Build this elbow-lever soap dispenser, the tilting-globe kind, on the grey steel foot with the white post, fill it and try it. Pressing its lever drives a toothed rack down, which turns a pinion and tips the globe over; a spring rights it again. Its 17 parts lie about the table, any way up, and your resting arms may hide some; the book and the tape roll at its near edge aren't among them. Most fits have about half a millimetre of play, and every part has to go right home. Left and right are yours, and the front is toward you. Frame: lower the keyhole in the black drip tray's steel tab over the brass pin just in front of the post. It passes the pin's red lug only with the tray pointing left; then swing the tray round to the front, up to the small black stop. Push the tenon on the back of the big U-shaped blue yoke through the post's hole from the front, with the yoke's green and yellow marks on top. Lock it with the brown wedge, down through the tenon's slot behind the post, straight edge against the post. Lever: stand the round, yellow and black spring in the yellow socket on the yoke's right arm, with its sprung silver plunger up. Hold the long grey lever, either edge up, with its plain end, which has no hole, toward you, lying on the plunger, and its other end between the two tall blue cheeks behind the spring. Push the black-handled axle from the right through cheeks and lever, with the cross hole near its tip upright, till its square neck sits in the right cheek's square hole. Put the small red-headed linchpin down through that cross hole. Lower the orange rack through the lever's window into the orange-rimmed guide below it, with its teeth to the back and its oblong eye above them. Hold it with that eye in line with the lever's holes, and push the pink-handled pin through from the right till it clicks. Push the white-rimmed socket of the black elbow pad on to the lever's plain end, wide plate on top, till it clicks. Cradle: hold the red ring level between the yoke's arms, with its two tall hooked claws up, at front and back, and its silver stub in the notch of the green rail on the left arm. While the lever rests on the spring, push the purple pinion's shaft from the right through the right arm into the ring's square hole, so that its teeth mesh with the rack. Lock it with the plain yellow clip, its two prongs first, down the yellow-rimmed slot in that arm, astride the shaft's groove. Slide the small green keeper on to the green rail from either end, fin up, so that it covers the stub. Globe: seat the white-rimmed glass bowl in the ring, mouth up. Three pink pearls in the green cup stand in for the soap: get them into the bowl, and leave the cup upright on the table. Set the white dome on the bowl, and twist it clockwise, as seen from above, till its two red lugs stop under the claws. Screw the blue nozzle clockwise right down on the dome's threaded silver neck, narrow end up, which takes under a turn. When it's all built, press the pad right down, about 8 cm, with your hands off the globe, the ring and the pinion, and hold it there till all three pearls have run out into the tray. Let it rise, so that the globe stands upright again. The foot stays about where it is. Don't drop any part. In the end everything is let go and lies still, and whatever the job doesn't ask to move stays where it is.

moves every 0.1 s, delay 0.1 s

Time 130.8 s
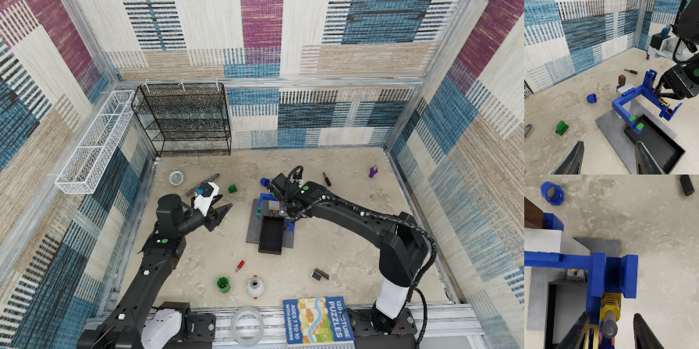C552 R524696365508587549599499487039 L467671361566530568572501430044

R507469487502500504500 L480508539493497512500
R515465487502499505500 L479511538492498512500
R521463486501499506500 L479515537492498512500
R525466482500497507534 L478519535491499511500
R529473480498496506535 L477521534491500511500
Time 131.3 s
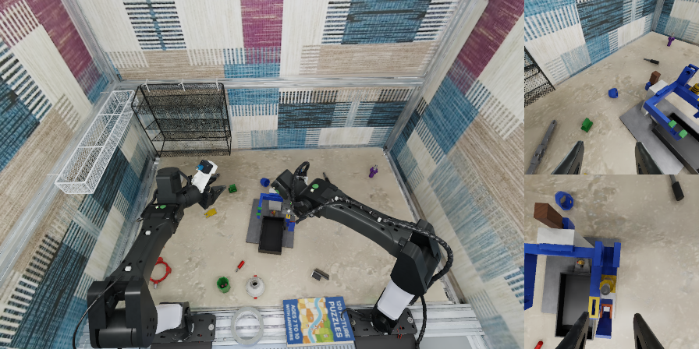C552 R527686361503586551599504487047 L461672377560542568573505432044

R529477477497494505519 L476522532491500511500
R526481480497492508500 L475525531490500510500
R524486483498489511500 L475527529490501510500
R522491485499488512500 L475529527490501509500
R513493491502486514500 L474533525489502509500
